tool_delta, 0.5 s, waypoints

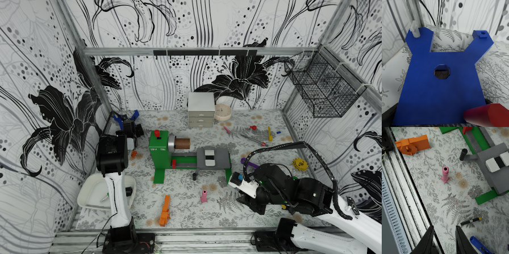R 182 670 236, -51 83 25, 43 -1 90, 30. L -372 868 705, -34 51 79, 92 0 40, 94. Camera 884, 0 77 64, 100 0 0

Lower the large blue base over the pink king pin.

R500500500500500500499 L505498517501501500500
